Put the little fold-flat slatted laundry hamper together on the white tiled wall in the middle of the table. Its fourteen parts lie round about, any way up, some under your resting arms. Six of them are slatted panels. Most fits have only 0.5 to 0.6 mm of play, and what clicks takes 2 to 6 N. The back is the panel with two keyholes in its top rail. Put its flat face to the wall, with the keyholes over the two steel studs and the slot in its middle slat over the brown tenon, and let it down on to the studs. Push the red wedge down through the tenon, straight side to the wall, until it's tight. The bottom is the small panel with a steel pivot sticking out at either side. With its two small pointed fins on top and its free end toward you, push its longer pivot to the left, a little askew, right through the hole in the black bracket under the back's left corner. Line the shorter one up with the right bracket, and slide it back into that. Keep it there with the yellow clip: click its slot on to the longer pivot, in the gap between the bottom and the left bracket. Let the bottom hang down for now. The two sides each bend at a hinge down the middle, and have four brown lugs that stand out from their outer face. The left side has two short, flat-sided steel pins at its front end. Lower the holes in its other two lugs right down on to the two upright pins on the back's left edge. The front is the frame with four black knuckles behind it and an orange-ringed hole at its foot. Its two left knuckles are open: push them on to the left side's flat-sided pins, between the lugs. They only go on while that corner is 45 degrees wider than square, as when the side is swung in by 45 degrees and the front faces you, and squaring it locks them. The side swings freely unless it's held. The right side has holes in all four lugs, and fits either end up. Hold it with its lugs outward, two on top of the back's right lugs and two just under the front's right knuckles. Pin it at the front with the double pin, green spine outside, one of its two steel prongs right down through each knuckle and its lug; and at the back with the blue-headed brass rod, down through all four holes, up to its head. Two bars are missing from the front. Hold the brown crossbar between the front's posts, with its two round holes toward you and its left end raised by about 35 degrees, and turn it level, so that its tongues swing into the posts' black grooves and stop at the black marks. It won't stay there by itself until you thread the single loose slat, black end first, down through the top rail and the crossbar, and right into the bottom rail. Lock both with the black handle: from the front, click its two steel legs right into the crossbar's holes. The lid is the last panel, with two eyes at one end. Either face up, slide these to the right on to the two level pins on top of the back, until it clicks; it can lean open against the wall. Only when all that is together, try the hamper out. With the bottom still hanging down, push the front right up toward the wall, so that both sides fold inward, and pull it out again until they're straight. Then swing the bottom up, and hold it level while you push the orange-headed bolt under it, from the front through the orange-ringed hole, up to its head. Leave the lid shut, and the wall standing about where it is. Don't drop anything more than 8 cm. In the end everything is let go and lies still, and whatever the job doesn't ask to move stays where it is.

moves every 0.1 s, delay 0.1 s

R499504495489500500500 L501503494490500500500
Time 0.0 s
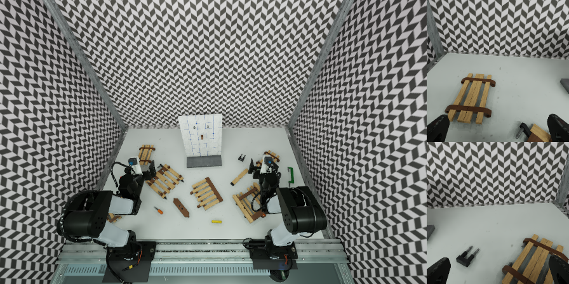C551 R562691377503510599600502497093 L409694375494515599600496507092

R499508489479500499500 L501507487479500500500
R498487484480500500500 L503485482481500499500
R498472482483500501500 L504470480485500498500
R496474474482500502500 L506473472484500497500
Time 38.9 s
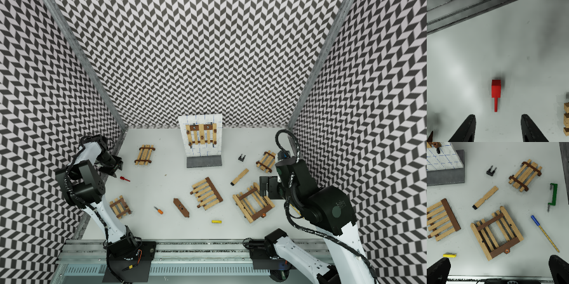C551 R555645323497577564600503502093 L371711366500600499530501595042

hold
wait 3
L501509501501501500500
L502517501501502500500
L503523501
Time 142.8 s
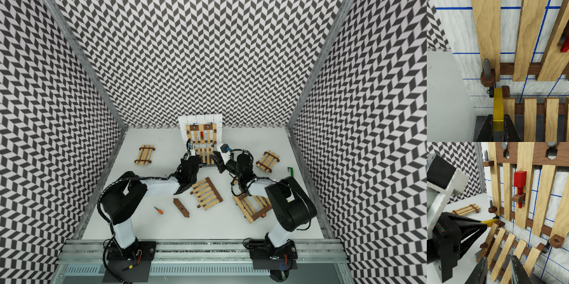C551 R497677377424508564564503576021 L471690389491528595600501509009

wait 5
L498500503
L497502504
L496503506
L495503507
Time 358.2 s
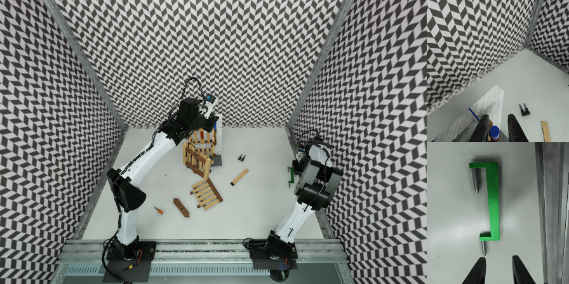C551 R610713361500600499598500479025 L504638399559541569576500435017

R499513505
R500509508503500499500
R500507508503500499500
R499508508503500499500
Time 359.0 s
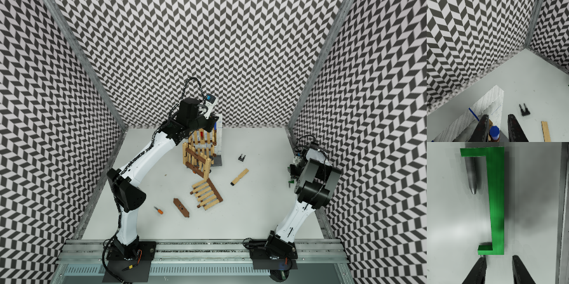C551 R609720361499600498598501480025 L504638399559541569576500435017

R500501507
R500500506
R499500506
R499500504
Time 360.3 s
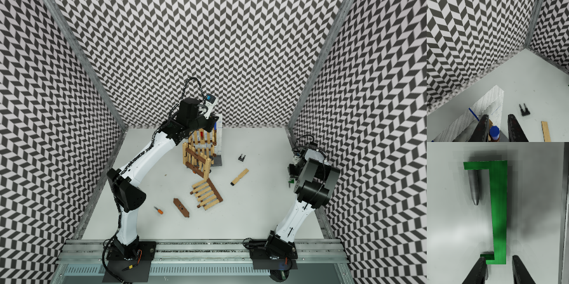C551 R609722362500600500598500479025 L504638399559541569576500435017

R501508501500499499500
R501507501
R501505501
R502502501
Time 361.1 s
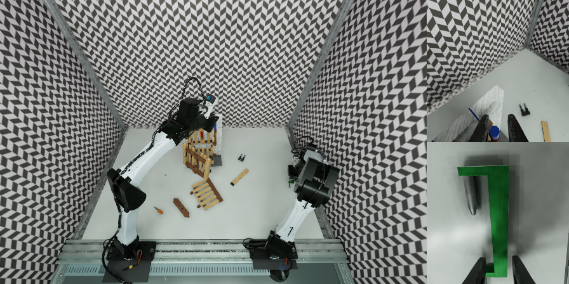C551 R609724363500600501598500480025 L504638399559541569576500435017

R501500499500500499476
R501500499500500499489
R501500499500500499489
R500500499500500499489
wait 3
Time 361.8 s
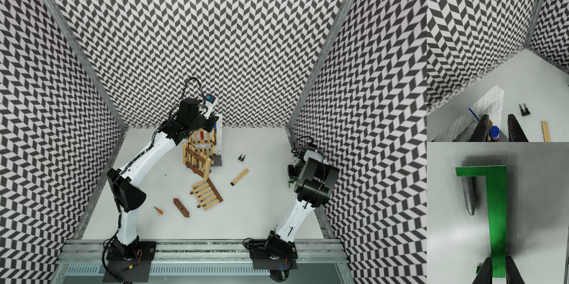C551 R609724363500600501598500480012 L504638399559541569576500435017

hold
hold
hold
R498489496498500501490 L495488490506507500526
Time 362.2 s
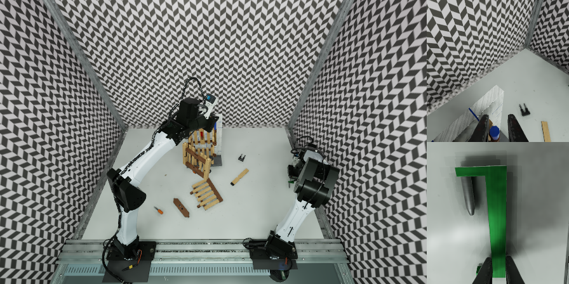C551 R609724363500600501598500480012 L504638399559541569576500435017

R495477493496500502490 L490476479512515501526
R494462504503499502490 L475462461522522503514
R494447517510498501490 L462441446531526503500
R483428547530494501490 L451431433543528504500
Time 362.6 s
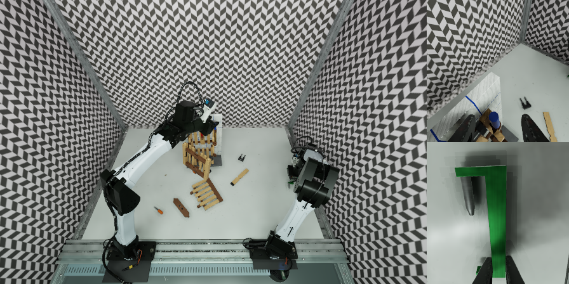C551 R608721362499600499598501481012 L498638393566539564566510425043

R471415571547490502490 L449430428551529505500
R455410579556485504490 L450454427558528511500
R447414579558482505490 L452475431561525515500
R442419569555480507490 L457501438563521520500
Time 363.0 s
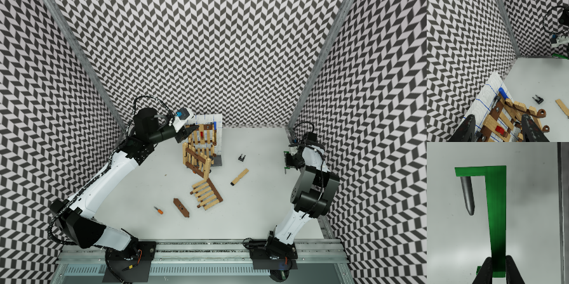C551 R596699379495592540600507495012 L478623372579514560546552427043

R441418564554478508490 L461513443564518523500
R437412556554476508490 L466528451564514526500
R433405550554475508490 L469538457563511527500
R427401539554473508490 L476552468554508527500
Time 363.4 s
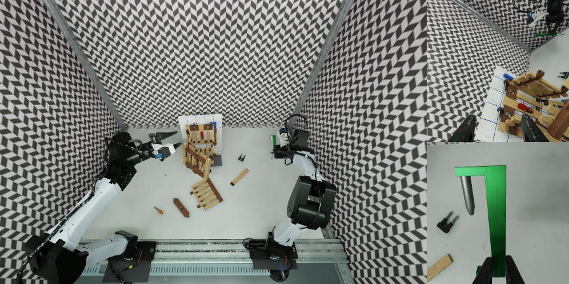C551 R576686393477567571597513520012 L464633358584502554520591465043

R424399530554471508490 L482560479546505526500
R421404517552471508490 L496558490530504520500
R419408507551471509490 L506555498517503515500
R417421495546473510490 L515537502507503509500
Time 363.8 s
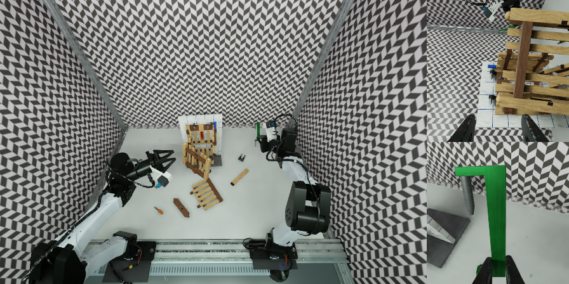C551 R551670400451533581587508549012 L460653355585504553498600495043

R417431487542474511490 L520528503501503505500
R425452482533479511490 L514516501
R433470481525484510490 L506509500
R446488479514489508490 L500506499
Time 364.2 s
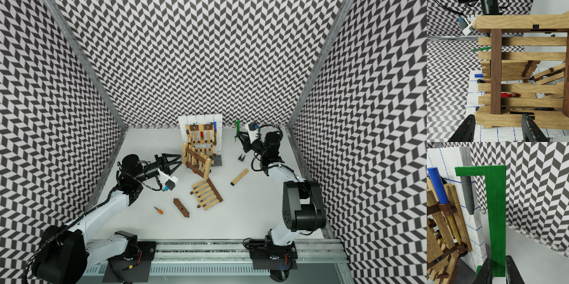C551 R524663394430507571571501570012 L465659356587507550494600497043

R456497479508492506490 L499506497
R470491482507496505490 L500507497
R479486486507499504490 L500508497
R491481494507501503490 L500507497
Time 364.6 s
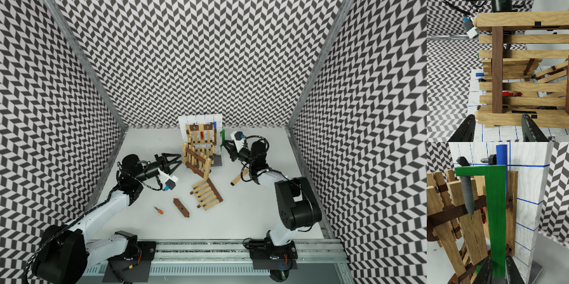C551 R510669386423505564564504577012 L465659357586506550494600498043

R498476500508502503490 L500505497
R503472503509503503490 L500503497
R504471503509502503490 L500501498
R503472503509502503490
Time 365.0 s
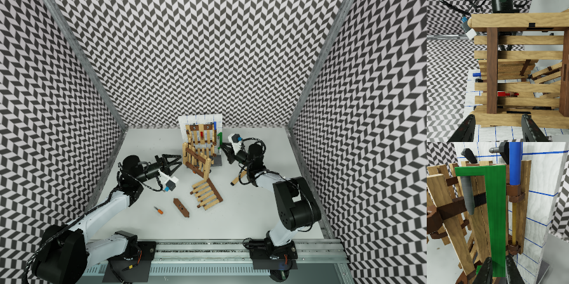C551 R509670385424506565565505576012 L465660356586507550494600496043

R502472502509501503490
R502473502509501503490
R502477501507501502490
R501484502505500502490
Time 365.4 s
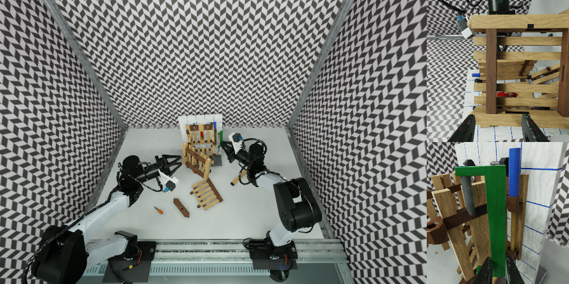C551 R509665385424501565565502576012 L465660356586508550493600496043

R501491503
R500496503
R499502501
R499505500
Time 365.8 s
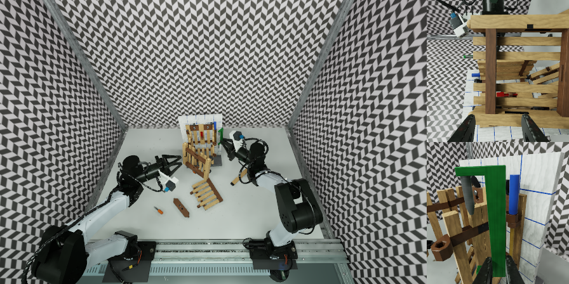C551 R509662386424497565565500576012 L465660356586508550493600496043

R499506500
R500505500
R499505500
R499505500
R499505500
R500505501
R500505501
R500505501
R500503500
R500502500
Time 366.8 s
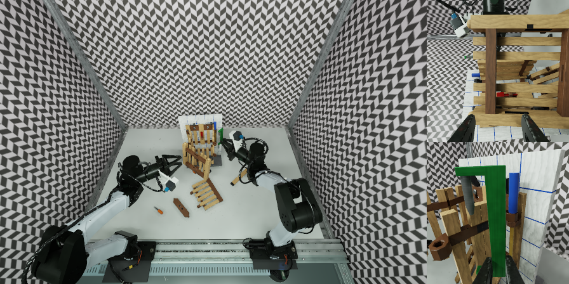C551 R509662386424498565565500576012 L465660356586508550493600496043

hold
hold
R514514503486509494490 L486501491493500497488
R528526506472518489490 L471503482487499495488
R545526501466525485490 L453499487477490486493
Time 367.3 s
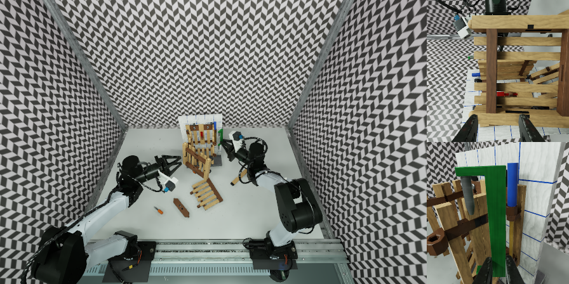C551 R511668386427509568568507573012 L462659355585507552495600494032

R559518496468529482490 L445498495468483478500
R569527486466529480490 L455494514462483470500
R573540477463528478490 L465490528461485464500
R572553465458526477490 L481488541461494462500
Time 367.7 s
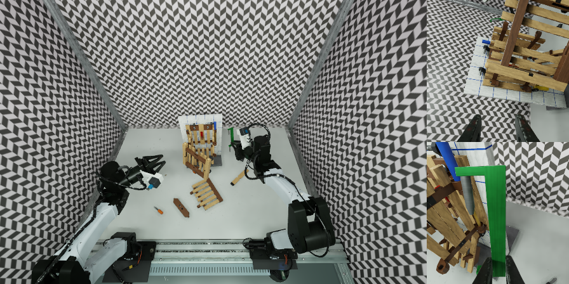C551 R529670386452540578587513547012 L446655356575504566521593470031

R571557455456524478490 L490480550464499462500
R565555446456520479490 L502482551467508465500
R561551440456518481490 L512488545469515468500
R553549437456515483490 L520498535470522471500
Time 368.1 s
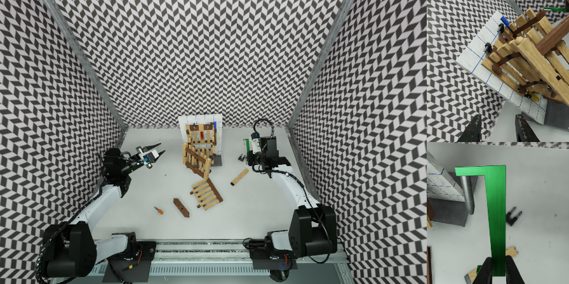C551 R549686375480577561598510520012 L445655373577503564548563439031

R547550436454513485490 L526509530468526474500
R538554442456510488490 L529519520467528478500
R531554448459509491490 L534525511467528481500
R521551459467506494490 L532524501472525486500
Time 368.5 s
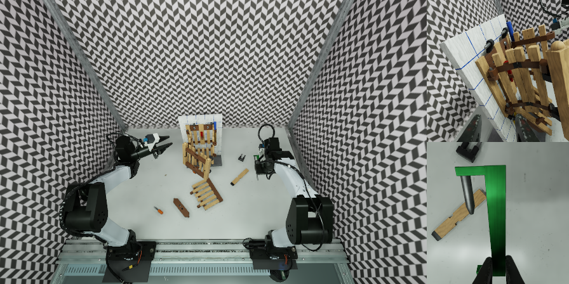C551 R561702360495597524600504505012 L452662384590501545543526413031

R514547469474504496490 L529522497475521489500
R508537478484502498490 L522516496483515493500
R505531482489501498490 L517512497488510496500
R504520485493501499490 L510508498494506498500
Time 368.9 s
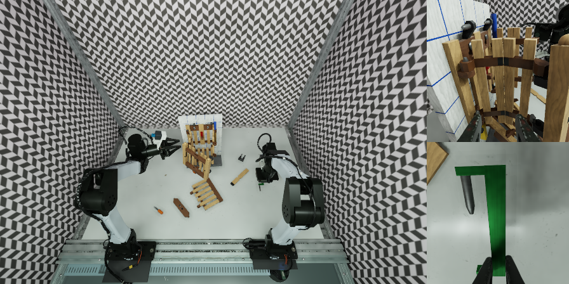C551 R564715354498600505600502501012 L461668384596501530530503405031

R504511490496501499490 L505504499497504499500
R503506492497500499490 L501504501498503499500
R503504490496500499490 L501504501499503499500
R502505489496500499490 L501504502
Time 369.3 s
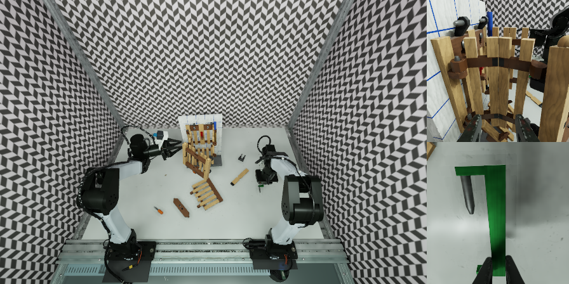C551 R564716354498600505600502501012 L462668383596501528528500404031

R502505488495500499490 L500505502
R502504489496500499490 L500505501
R502502492497500499490 L500502500
R502501494
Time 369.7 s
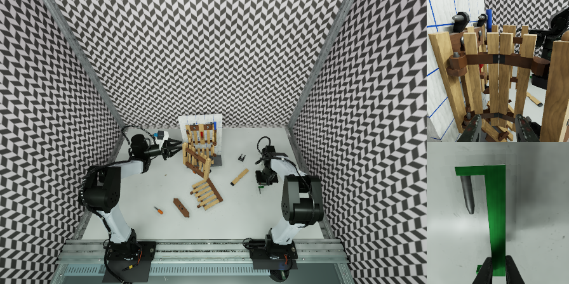C551 R565717353499600503600501500012 L462669383597500526526499403031

R501500497
R500500498
hold
hold
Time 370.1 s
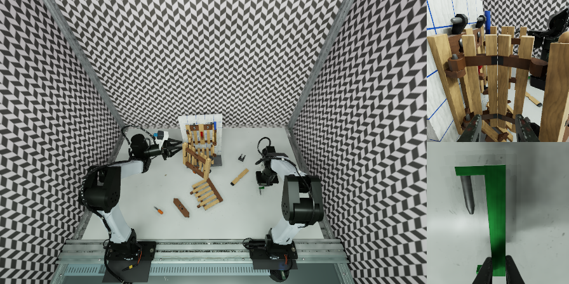C551 R565718352499600501600501500012 L462669383597500525525500403031

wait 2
R500504500
R500509500
R500511501
R500511504
R500510506
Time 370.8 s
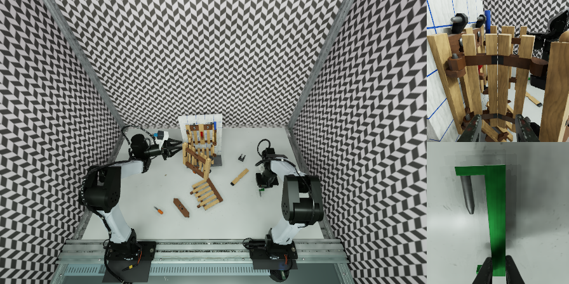C551 R565720350499600500600501500012 L462669383597500525525500403031

R500510506
R500510505
R500510505
R500507505
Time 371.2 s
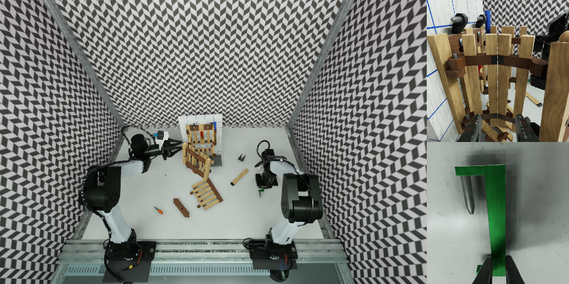C551 R565723350499600500600501500012 L462669383597500525525500403031

R500505505
R500503504
R499503504
R499503503
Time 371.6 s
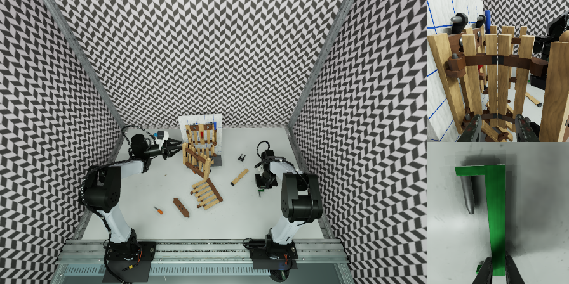C551 R565723351499600500600501500012 L462669383597500525525500403031

R499502503
R500502502
R500501502
hold
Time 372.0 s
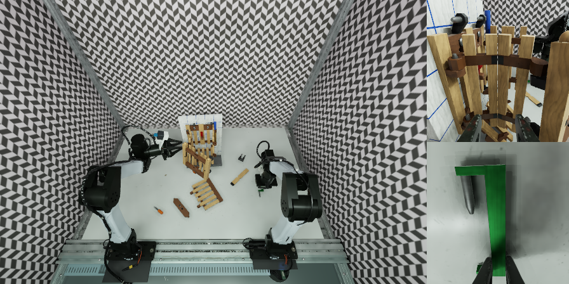C551 R565724351499600501600501500012 L462669383597500525525500403031

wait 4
R499501501500500500517
R500500501500500500517
R500500501500500500514
hold
R500493497499500500500
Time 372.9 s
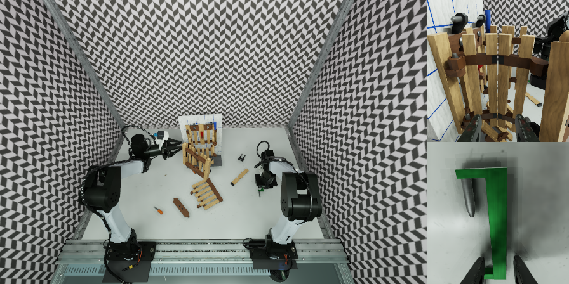C551 R565724351499600501600501500027 L462669383597500525525500403031

R500487494497500500500
R500477494
R500468495
R500465500501500500500
R501464502503500499500
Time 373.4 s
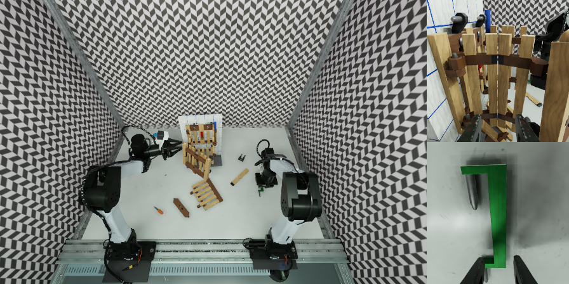C551 R565720351499600499600501500027 L462669383597500525525500403031

R501472501503500499500
R501481499
R500487497
R500488497
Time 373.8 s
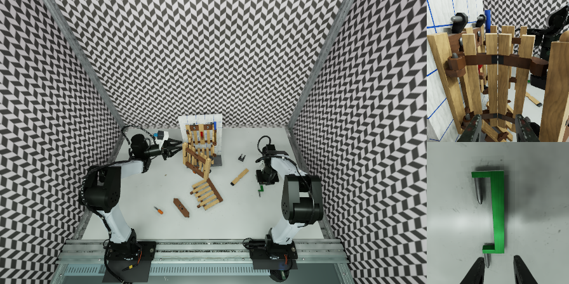C551 R565716352499600500600501500027 L462669383597500525525500403031

R500488499
R501488499
R501489500
R501492501
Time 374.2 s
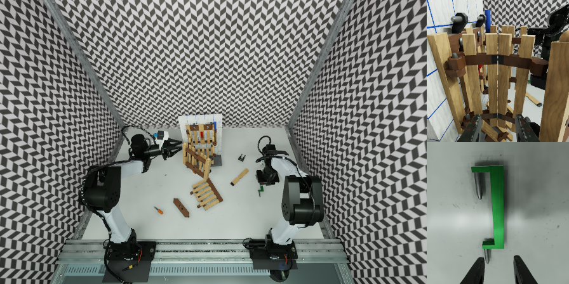C551 R565714352499600501600501500027 L462669383597500525525500403031

R500496501
hold
hold
hold
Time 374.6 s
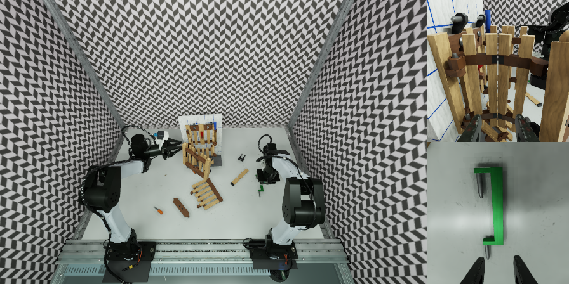C551 R565712352499600501600501500027 L462669383597500525525500403031

hold
R495487514510491495500
R490474527520482490500
R477449539533473484500
R466432546541467481500
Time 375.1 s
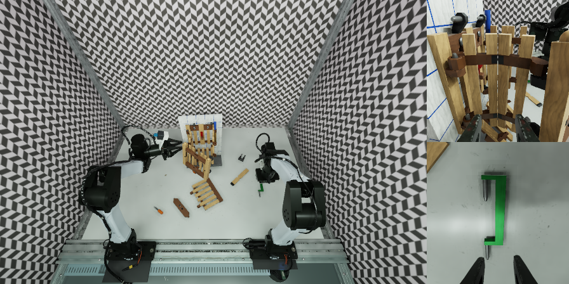C551 R562706356505599516599493512027 L462669383597500525525500403031

R459422540544467480500
R457420533544470480500
R457419522543475481500
R457418514543478482500
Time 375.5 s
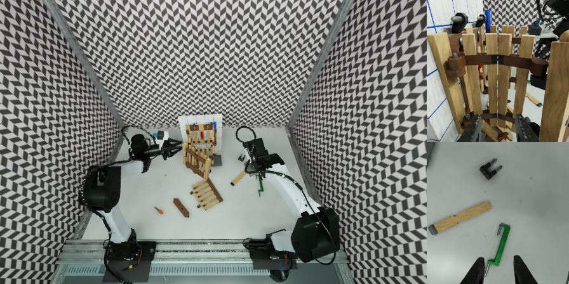C551 R546679365507579560586465537027 L462669383597500525525500403031

R459418503543482483500
R461417496544486485500
R465416485544490487500
R467415478544494489500
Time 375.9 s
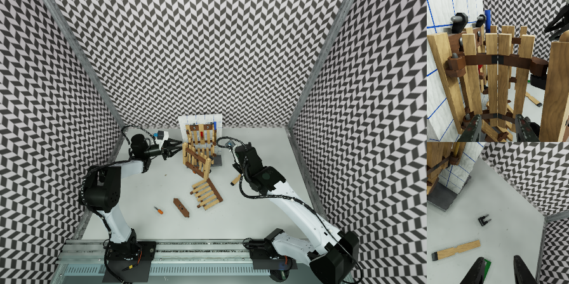C551 R530654361497547588570438535027 L462669383597500525525500403031

R470424468541498491500
R472432462538501492500
R467461458529503489500
R461483457523504486500
